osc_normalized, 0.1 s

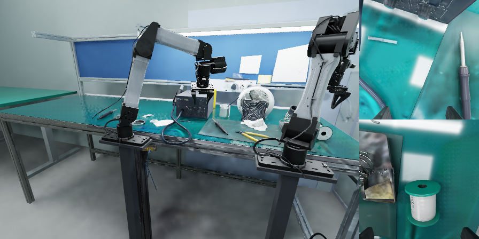R 327 -481 145, 8 9 -99, 10 -99 -8, 89. L 268 43 133, 29 10 -95, 31 -95 0, 58. Camera -566 -118 314, 90 30 -31, 31 -95 0

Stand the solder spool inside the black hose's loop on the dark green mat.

[0.004, -0.008, -0.036, 0.001, 0.020, 0.003, -0.88, -0.003, -0.041, -0.039, 0.000, 0.007, 0.020, -0.22]
